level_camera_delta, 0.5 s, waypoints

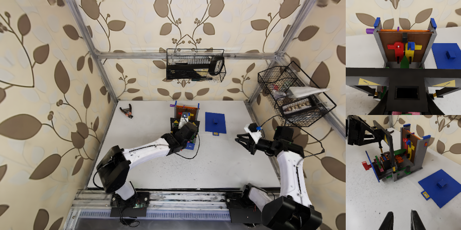R 334 648 370, -69 44 58, 65 0 76, 21. L 61 681 470, 16 49 86, 99 -2 -17, 34. Camera 889, -1 78 63, 100 1 0

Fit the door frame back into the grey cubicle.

R499499500500499499501 L498512500499500502498
